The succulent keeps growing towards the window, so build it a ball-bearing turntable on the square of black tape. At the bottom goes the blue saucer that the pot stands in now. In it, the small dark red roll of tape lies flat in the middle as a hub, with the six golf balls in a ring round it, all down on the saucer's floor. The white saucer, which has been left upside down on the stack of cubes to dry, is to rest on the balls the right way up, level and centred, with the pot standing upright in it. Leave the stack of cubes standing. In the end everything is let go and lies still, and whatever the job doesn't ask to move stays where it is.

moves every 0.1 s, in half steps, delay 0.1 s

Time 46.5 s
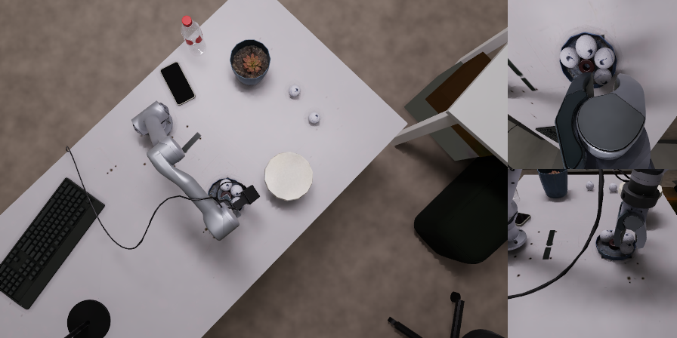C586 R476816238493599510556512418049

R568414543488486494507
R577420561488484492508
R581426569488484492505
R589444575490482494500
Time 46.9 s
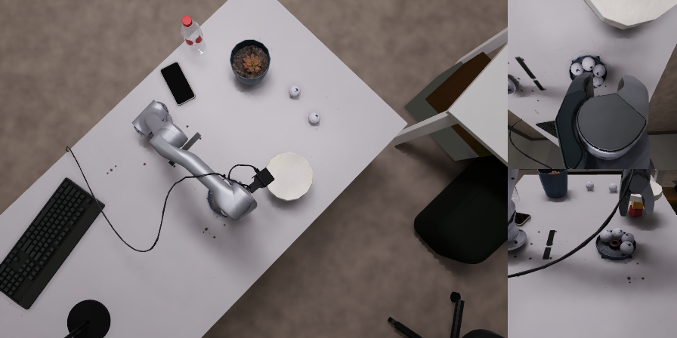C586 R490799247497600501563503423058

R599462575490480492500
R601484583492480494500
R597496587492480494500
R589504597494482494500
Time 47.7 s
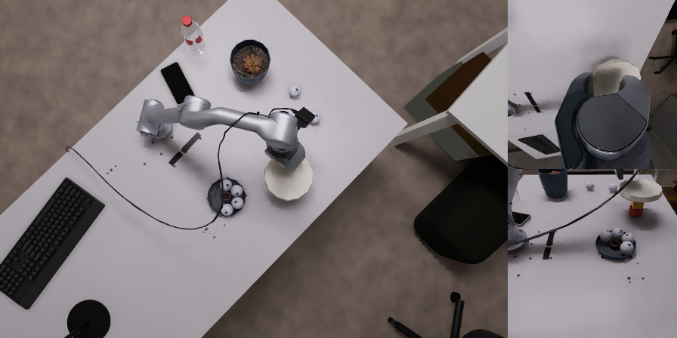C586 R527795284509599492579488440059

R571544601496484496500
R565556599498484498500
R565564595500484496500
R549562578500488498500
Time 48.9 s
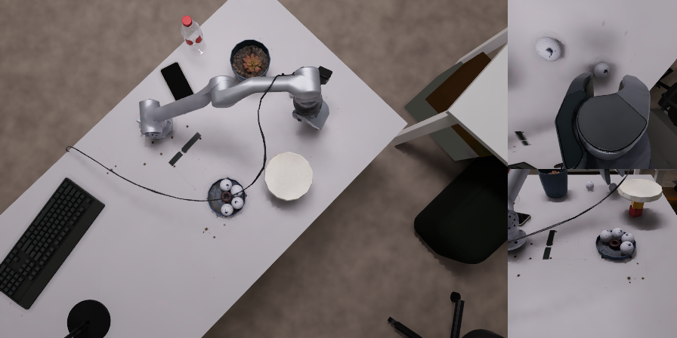C586 R549816317515599492587483454059

hold
R500516496
R500532492
R500542490
R502544492
R502538494
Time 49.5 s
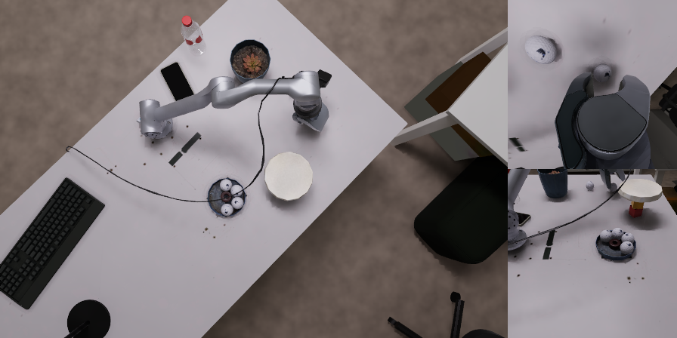C586 R550823316516598492587482454059

R500530496
R504520496
R504516494
R504508496500498500460
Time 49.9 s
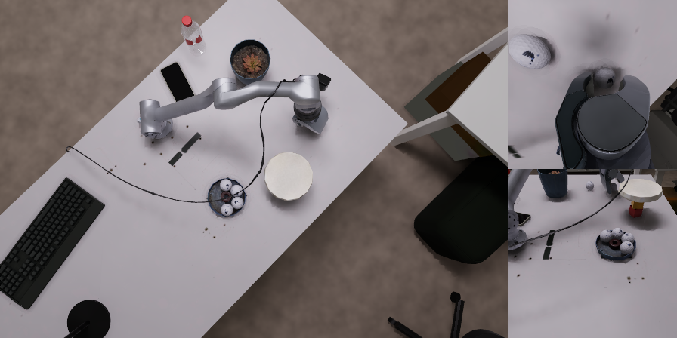C586 R551828315515599492587483454059

R502502498500500500460
R500502500500500500460
R500502500500500500460
R498500500500500500460
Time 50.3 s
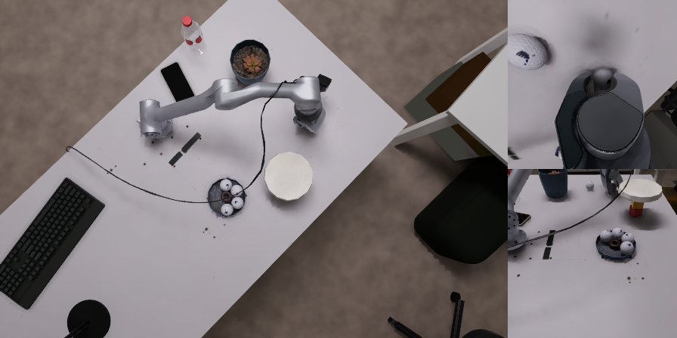C586 R551828315515598492587483454042

R498500500500500500460
hold
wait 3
R498478502
R494456502
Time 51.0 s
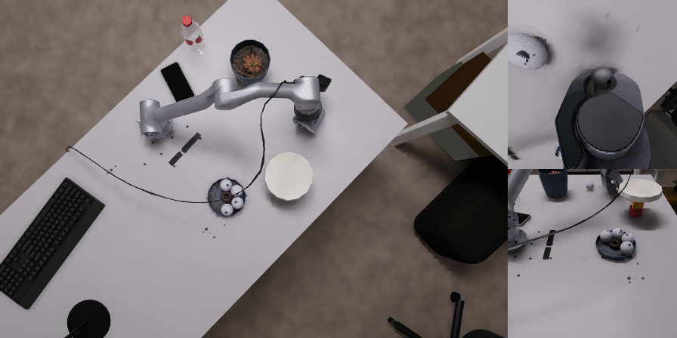C586 R550828315515599492587483454042

R488430492502504498490
R480418480502508498490
R471416448502518498490
R461420426504524500490
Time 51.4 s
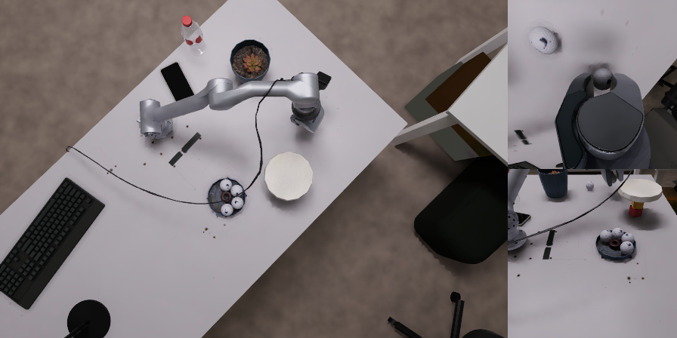C586 R546812311514599492584484449042

R445424413504528502490
R435426413504530500490
R427436409506534502490
R421448405506536504490
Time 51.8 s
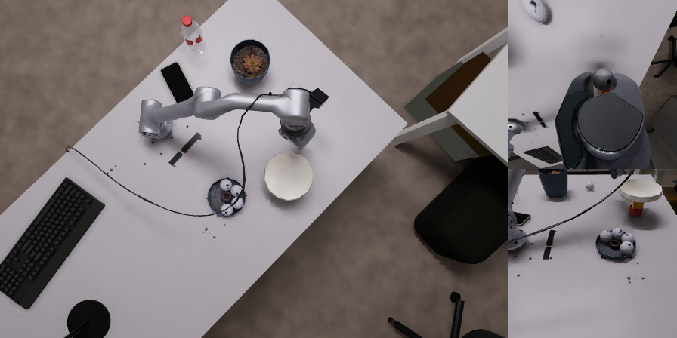C586 R534799295511599493574487434042

R419464399506536504490
R415476397508536506490
R407488399508538506490
R403494405508540506490
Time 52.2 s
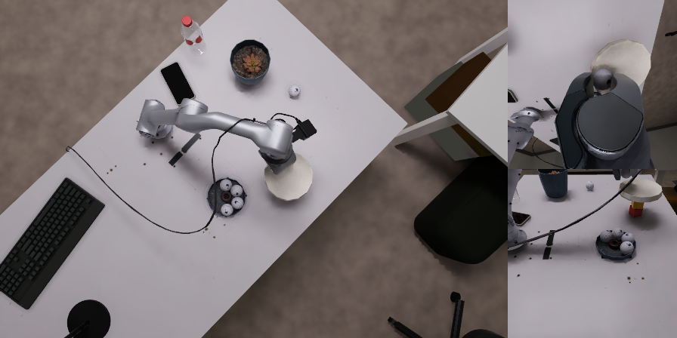C586 R517792275506600496555493417042

R395496417510540506490
R389498425510542506490
R385512433510544504490
R383526439510546504490
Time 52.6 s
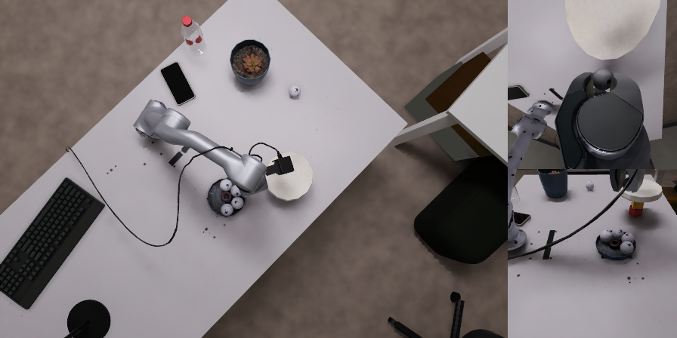C586 R496792259502600501529501404042

R393550441510544504490
R405568441510542502490
R408580457510540502490
R414582469510536502490
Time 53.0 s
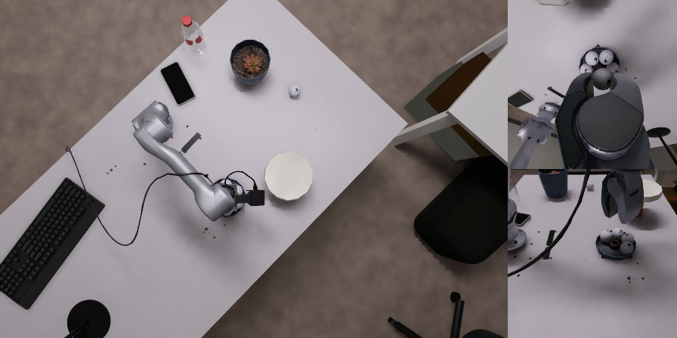C586 R475804247501600508499508400042

R436578485508524502490
R458574494504516502490
R480560500502508500490
R492548502
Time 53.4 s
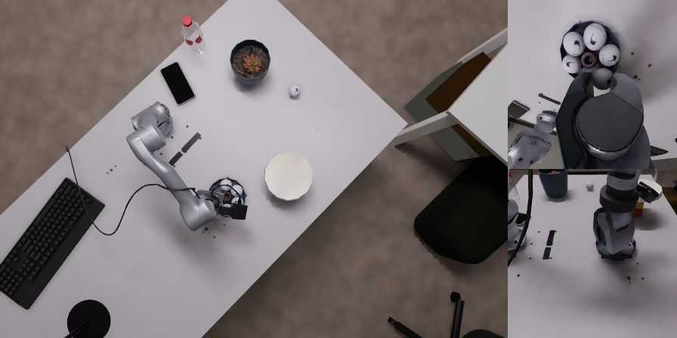C586 R464821243503599511482511402042

R498536502
R498526502
R500512500
R500504500
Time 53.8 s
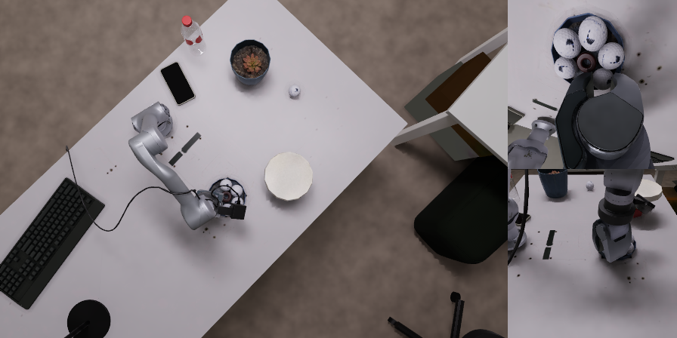C586 R464826244502599511482512402042

R500502500500500500514
R500502500500500500507
R500500500502500500505
hold
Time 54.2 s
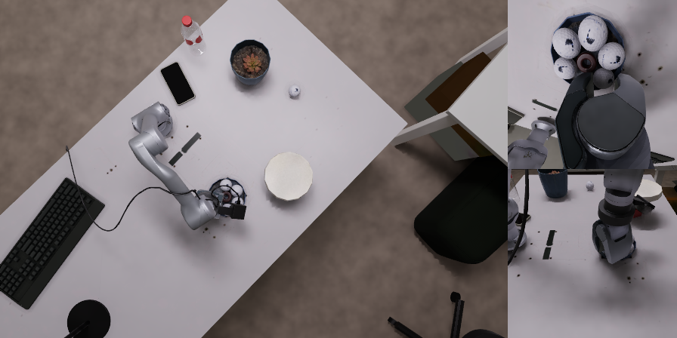C586 R464826244502599512482512402049

hold
hold
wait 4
R500480500
R500458500
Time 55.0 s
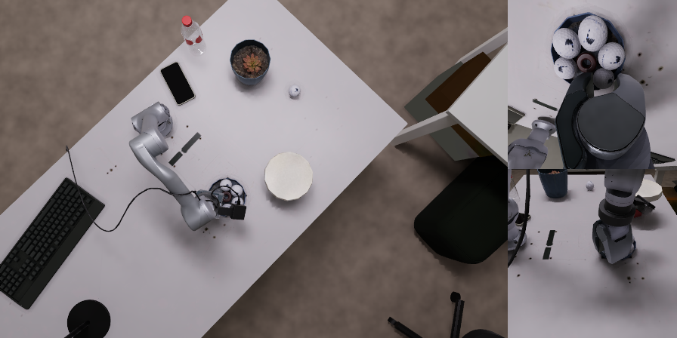C586 R463826244502599513482513402049

R518440502496492500500
R536434506496482498500
R568442521494466496500
R590452531492454496500
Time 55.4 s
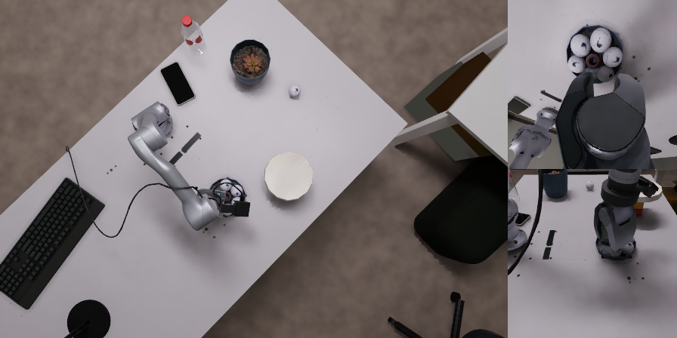C586 R470813246502599511495511401049

R602452549492446496505
R603450559494444496505
R595452577494442494506
R585456589494442494500
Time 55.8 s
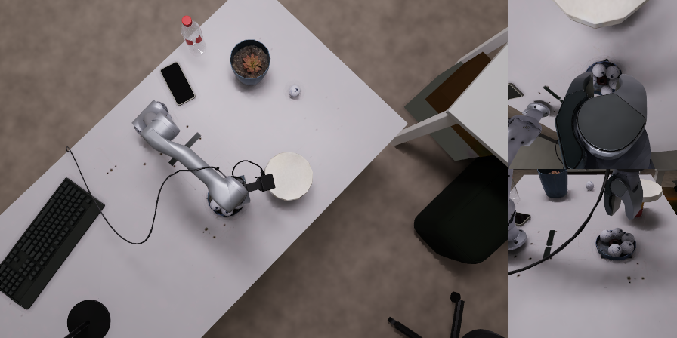C586 R488804256501600508530507405054

R579464599494444496500
R581470601494444496500
R579482605496442496500
R579492605496442496500
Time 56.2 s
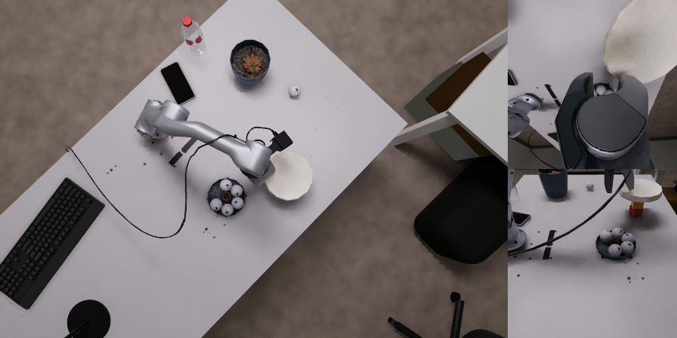C586 R506796278502600504570501429056

R577506605496442498505
R577514607496444500505
R571526609498446500500
R567534609498448500500
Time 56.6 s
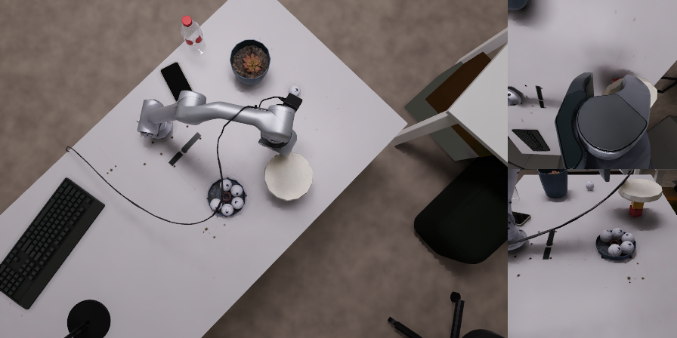C586 R522799299502600503593500463060

R555540613498450500500
R543542618498452500500
R533542620496452500500
R527544620496452500500
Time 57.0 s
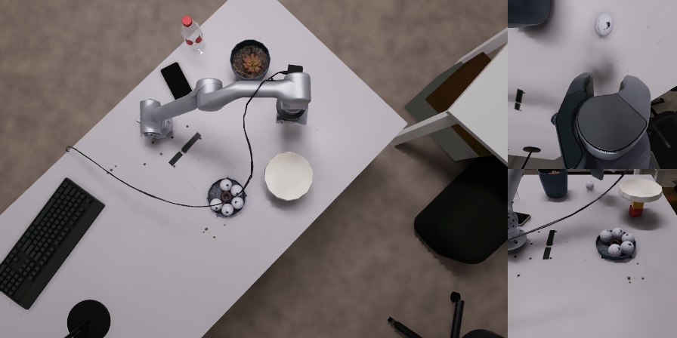C586 R531806319501600502600499493060

R517538606498460502500
R511532590498468500500
R505522562498478500500
R502514542500486500500
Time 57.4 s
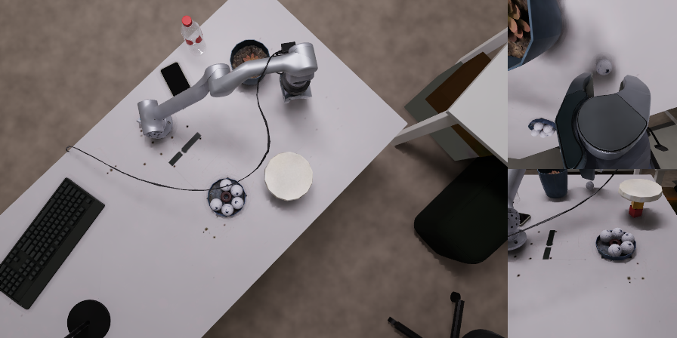C586 R534814339500600500598500520060

R502506518500494500500
R500502506
hold
hold
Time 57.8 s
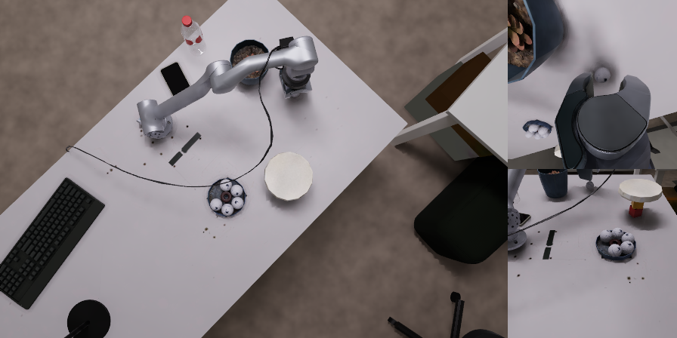C586 R534815342500600500597500524060

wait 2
R502516500
R504532498
R500542496
R500546496
R498538496
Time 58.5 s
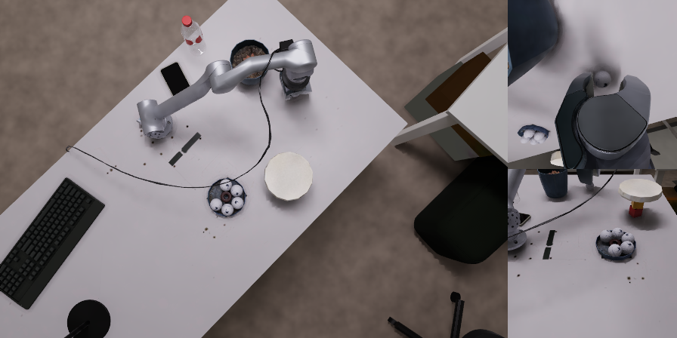C586 R535822342500600500597500524060

R498530498
R502522498
R504518498
R504510498500500500460
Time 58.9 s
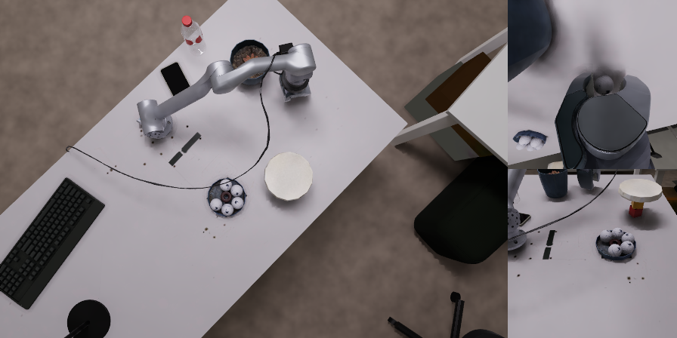C586 R535827342500600500597500524060

R500504498500500500460
R500502498500500500460
R500500498500500500460
R500500498500500500460
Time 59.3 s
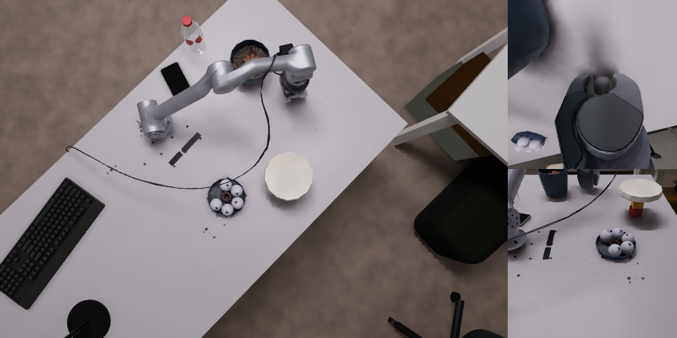C586 R535828342500600500597500525042

R500500498500500500460
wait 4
R500478500
R500456500
R502438484500504498490
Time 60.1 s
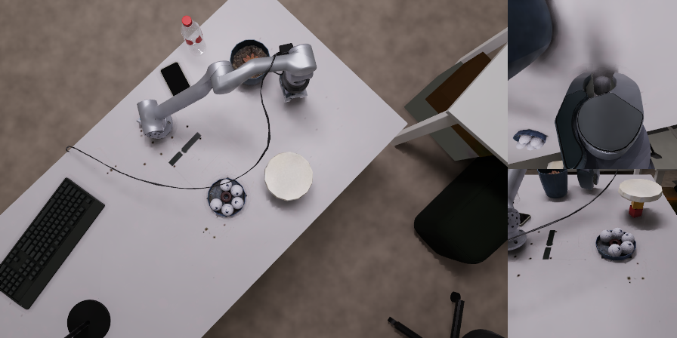C586 R535825342499600500597501525041

R498430466500508498490
R491442432502514496490
R485456408502520494490
R465462388500524494490
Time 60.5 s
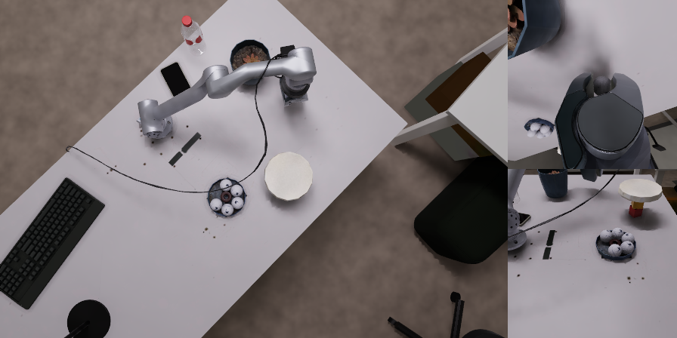C586 R534813332501600501598498518041

R455460382502526494490
R437466383502528494490
R427472387500528494490
R413480395500528494490
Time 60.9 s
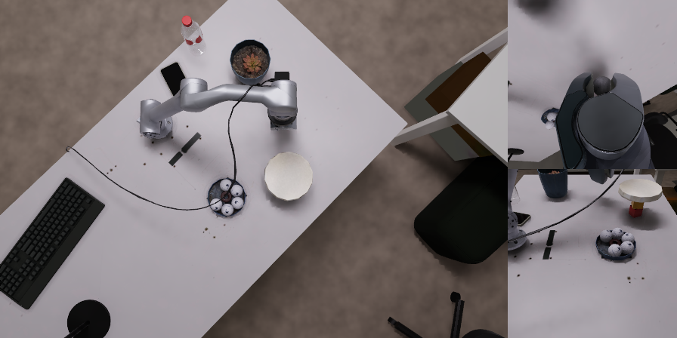C586 R523806309506600501600494499041

R409488399500530492490
R405498401498530494490
R407504399498532494490
R411512395498532494490
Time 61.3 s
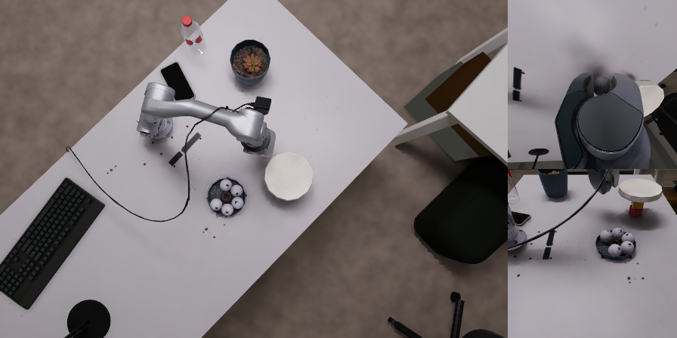C586 R505804288512599498597488479041

R413518393498532492490
R409524399498534492490
R405530405498534494490
R399532419496532496490
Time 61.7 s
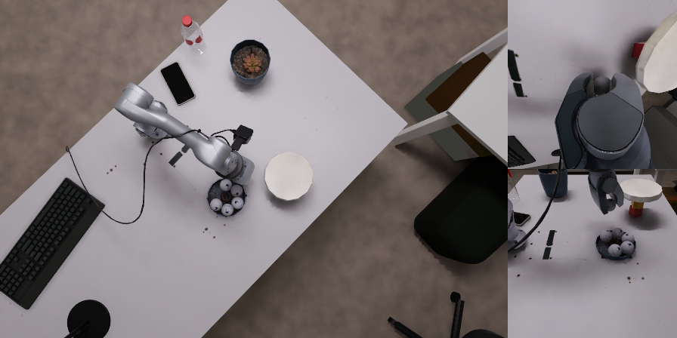C586 R487809267516598493589482458041

R393532431496534496490
R412528455496526496490
R432526471496520496490
R464532488498510498490
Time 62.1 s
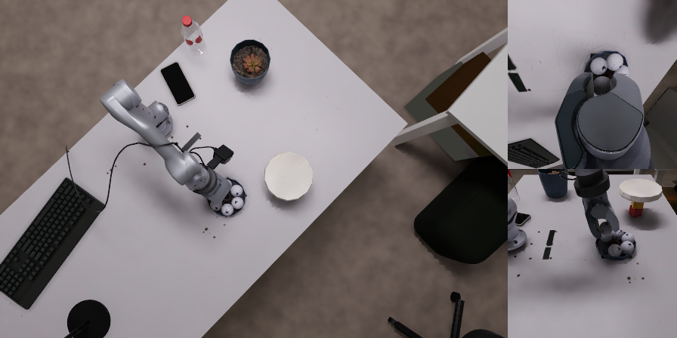C586 R468815254518597487578478442041

R486540498
R498534502
R498526502
R500514500
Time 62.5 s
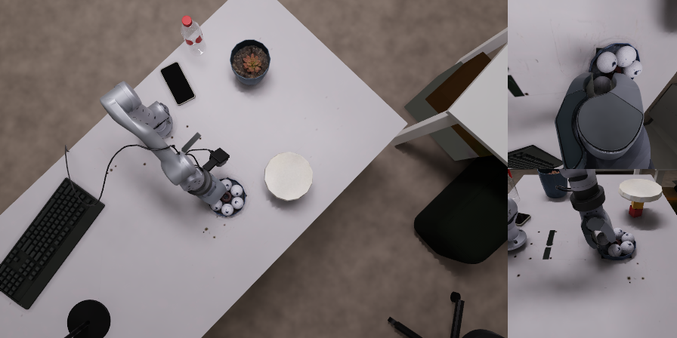C586 R465822253518597485577477440041

R500504502
R500500500500500500514
R500500500500500500508
R500500500500500500505
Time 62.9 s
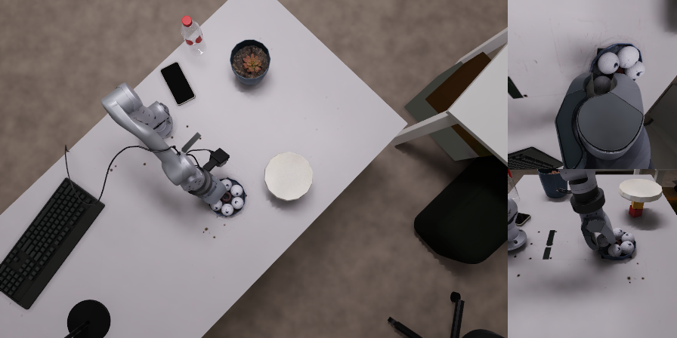C586 R465823253518597486577477440046

hold
hold
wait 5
R502478500
R504456500
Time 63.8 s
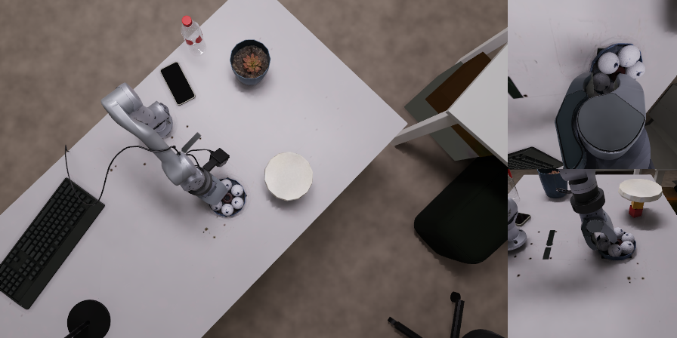C586 R465822253518597486577478440049

R530450498498498486500
R554454501498494474500
R580448505496486458495
R600440505493480448495
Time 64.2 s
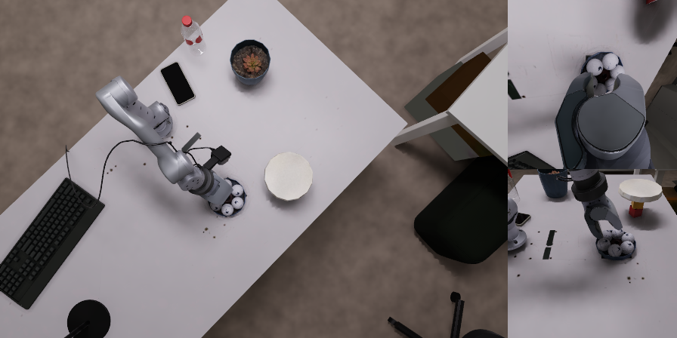C586 R474812254532594487575466443048

R606454501489474438500
R614468497485468430500
R580478515481464434500
R552480531475458438500
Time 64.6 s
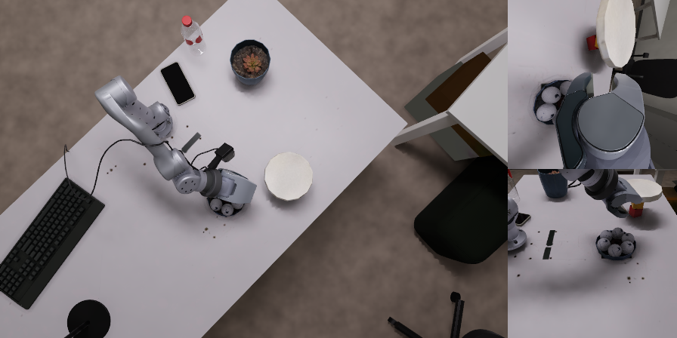C586 R500800255580559492555422470044

R528504530475460444500
R516524520478466454500
R506528516488478472500
R498528512492486484500
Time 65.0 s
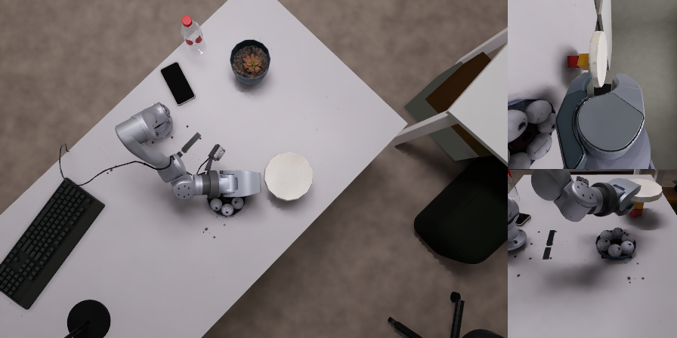C586 R505800260595530506530405495044

R498524514488484480500
R498520506494490490500
R498514502
hold
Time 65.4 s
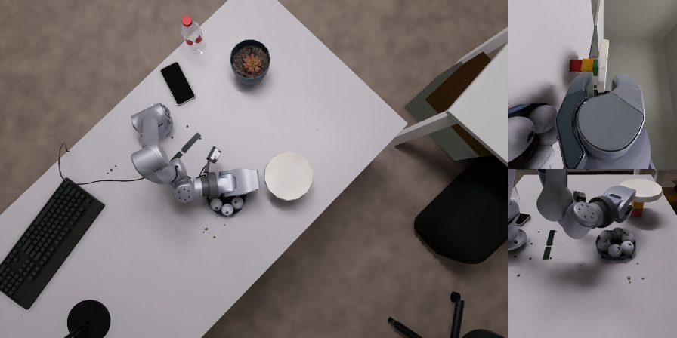C586 R505804262597521513521402503044

hold
hold
R516500502
R532500504
R536502508
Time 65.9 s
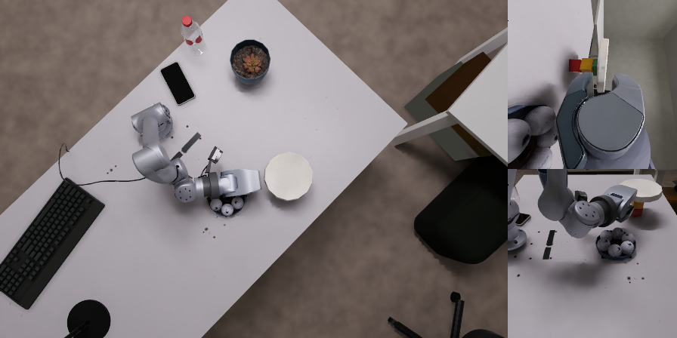C586 R507804262597521512521402503044

R532502506
R526502506
R522502506
R512498504502500500485
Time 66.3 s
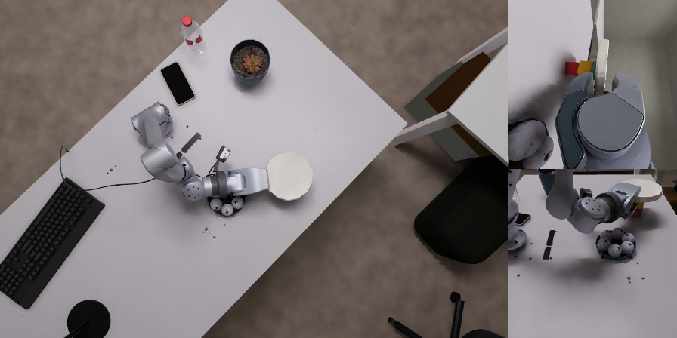C586 R513804263597521513521402503044

R504496502502500498485
R500496500500500498463
R500502502500500502470
R500502502500500502480
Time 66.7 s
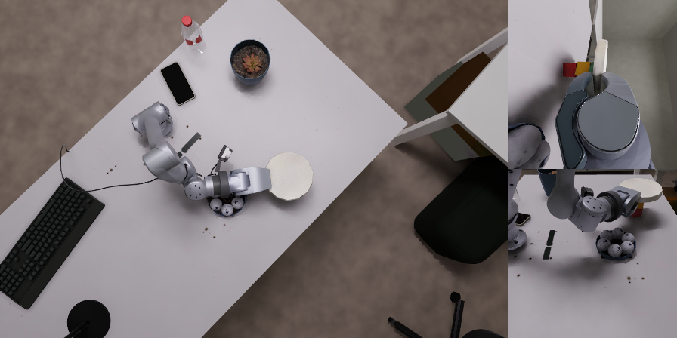C586 R514803263597520513520402503021

R500502500500500500480
R500502500500500500480
hold
hold
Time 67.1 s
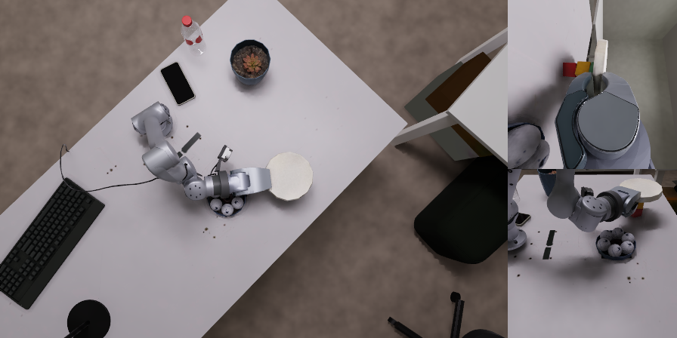C586 R514803263597520512520402503021

hold
hold
R500482500
R500464500
R500444490504502500490
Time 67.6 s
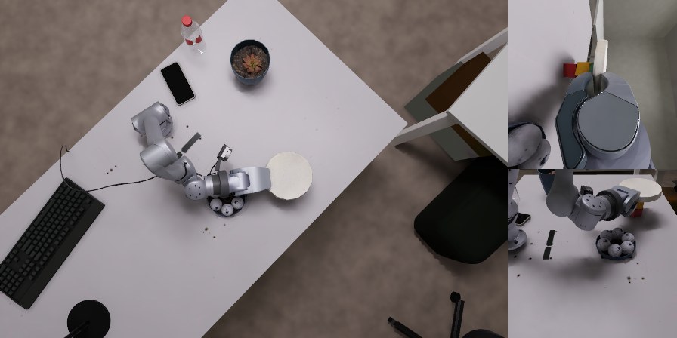C586 R513801263597522513521402501021

R498434482508502502490
R490454460522508510490
R485478440538514518490
R467472434556520523490
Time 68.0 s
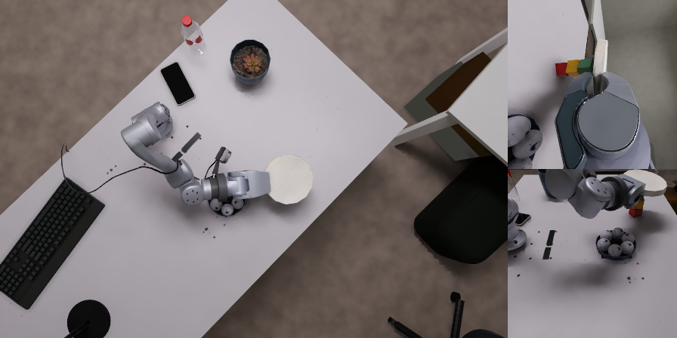C586 R512794258595527513529405485021

R455458440562522523490
R468464458536514512490
R464472468542518510490
R446480475568524519490
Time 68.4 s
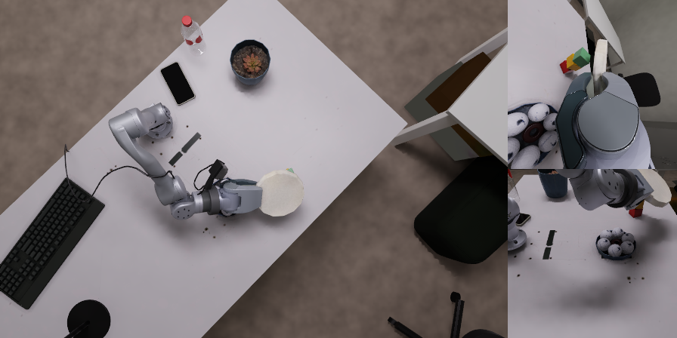C586 R504790249592536513537425446021

R436492473574526519490
R436510477574528517490
R440518487578530515490
R442516493578530513490
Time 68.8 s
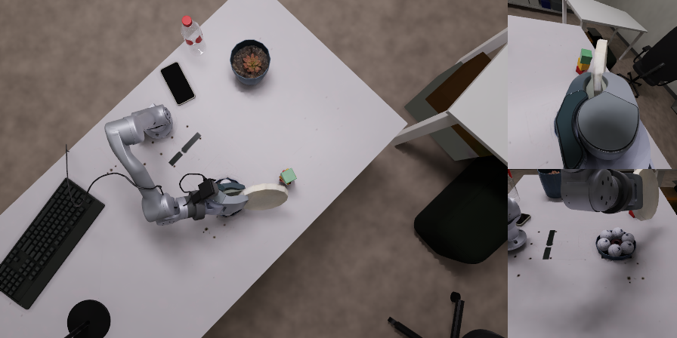C586 R492791247590540518531473409021

R446506495576530509490
R448496493578530505490
R450498492578530503490
R450504490578530501490
